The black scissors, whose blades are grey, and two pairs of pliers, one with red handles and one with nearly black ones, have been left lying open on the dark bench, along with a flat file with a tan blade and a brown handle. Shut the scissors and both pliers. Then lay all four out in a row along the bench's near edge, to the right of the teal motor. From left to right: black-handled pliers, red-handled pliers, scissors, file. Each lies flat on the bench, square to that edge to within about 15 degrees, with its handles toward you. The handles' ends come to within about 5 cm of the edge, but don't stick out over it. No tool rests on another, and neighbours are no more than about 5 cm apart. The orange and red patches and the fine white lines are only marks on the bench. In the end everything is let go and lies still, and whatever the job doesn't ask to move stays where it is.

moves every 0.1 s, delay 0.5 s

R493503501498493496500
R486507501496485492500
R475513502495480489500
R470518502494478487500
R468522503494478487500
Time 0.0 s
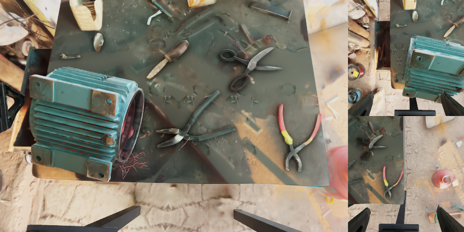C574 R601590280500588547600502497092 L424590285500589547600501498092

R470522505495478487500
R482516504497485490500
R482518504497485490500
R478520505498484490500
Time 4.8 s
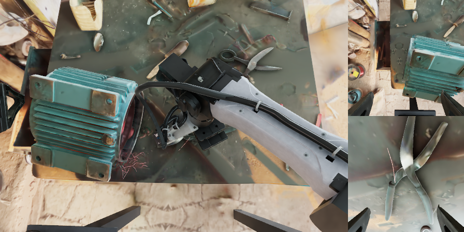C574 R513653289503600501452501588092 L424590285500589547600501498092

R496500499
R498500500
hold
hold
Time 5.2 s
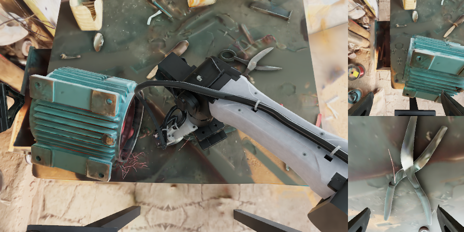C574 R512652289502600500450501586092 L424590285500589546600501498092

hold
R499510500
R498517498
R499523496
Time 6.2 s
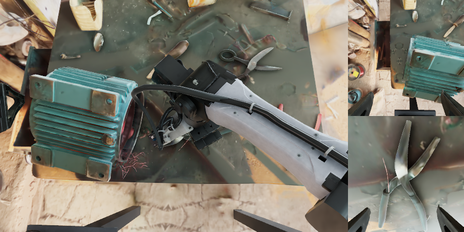C574 R509655289499600502448498586092 L424590285500589546600501498092

R506516494
R506515493498500498500
R506514494498501498500
R506513494498500498500
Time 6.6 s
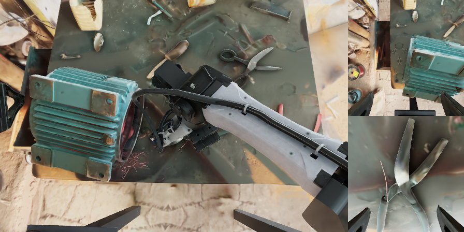C574 R509659289499600501448499585092 L424590285500589546600501498092

R506511494498500498500
R506509494497500497500
R506508494498500498500
R505508495
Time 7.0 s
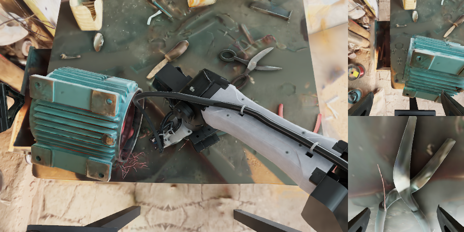C574 R509662289499600502448498585092 L424590285500589546600501498092

R505506495
R504503496
R502501498
R502500498
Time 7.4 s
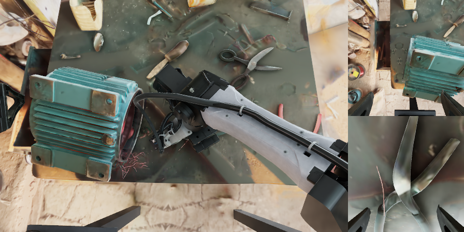C574 R509663288499600501448499585092 L424590285500589546600501498092

R502500498
R502500498
R501500499
hold
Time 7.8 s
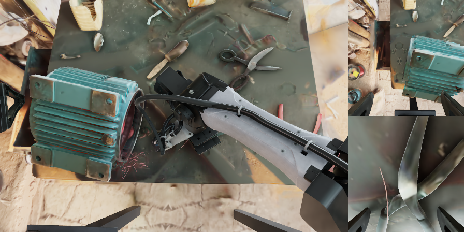C574 R510664287501600500448500585092 L424590285500589546600501498092

hold
R501500499499500499460
R501500499499500499460
R500500500500500500460
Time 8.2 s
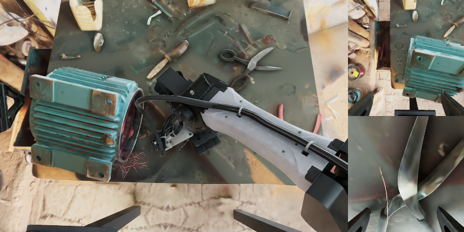C574 R510664287500600500448500585092 L424590285500589546600501498092

R499500501500501500460
R499500501500501500460
R499500501500501500460
R499500501500501500460
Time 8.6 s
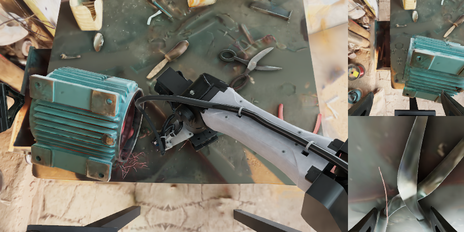C574 R510664287500600500448500585062 L424590285500589546600501498092

R499490501
R499480501
R498469503
R492459509504500503490
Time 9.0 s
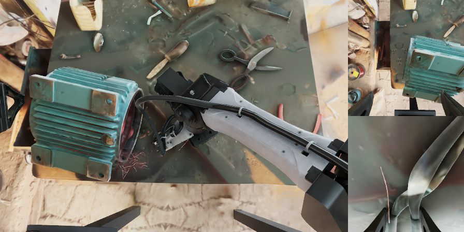C574 R510664287500600500448500585044 L424590285500589546600501498092

R489464512506500505490
R489473512506500505490
R492481509505500504490
R493481509505500504490
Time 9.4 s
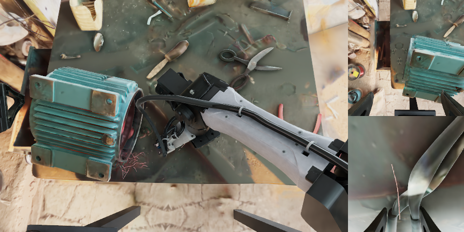C574 R512663285504600496448506585044 L424590285500589546600501498092

R493482509505500504490
R493483509505500504490
R494485507505500504490
R496488505503501503490
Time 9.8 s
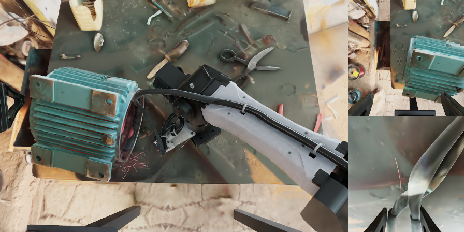C574 R512658285504600496448506585044 L424590285500589546600501498092

R498489504503500502490
R497489504503500502490
R499491502
R499492502
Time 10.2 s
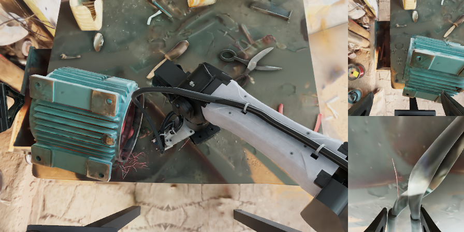C574 R511657286503600497448504585044 L424590285500589546600501498092

R500493502
R500496501
hold
hold
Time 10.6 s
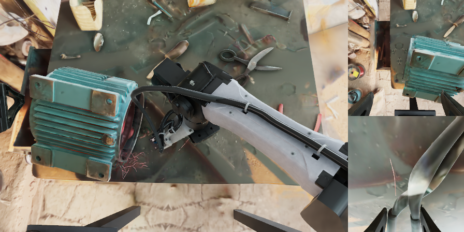C574 R510656287502600498448503585044 L424590285500589546600501498092

hold
hold
R503500500500509500490
R506500500500517500490
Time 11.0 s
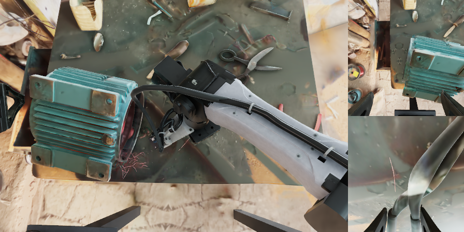C574 R510654287501600499448501585044 L424590285500589546600501498092

R511500499500524500490
R516502499499528499490
R518506497498529498490
R519509499497531498490
R519511500497531498490
R517510500498532498490
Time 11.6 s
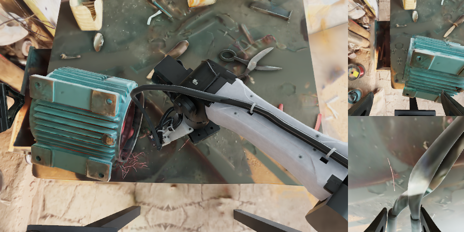C574 R510652287499600500457499590044 L424590285500589546600501498092

R514508500498532498490
R513508499498532498490
R512508500498532498490
R511508500497532498490
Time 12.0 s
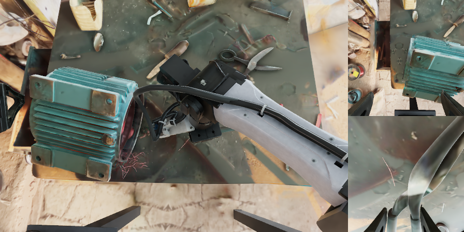C574 R513651287500600501482499598044 L424590285500589546600501498092

R509508500497532498490
R507508500498532498490
R504508500498532499490
R502508501498532499490
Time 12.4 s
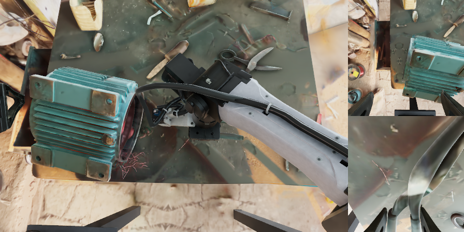C574 R514651287500600501507499600044 L424590285500589546600501498092

R499508501498532498490
R496508501498532498490
R492509503498532499490
R492515501496532498490
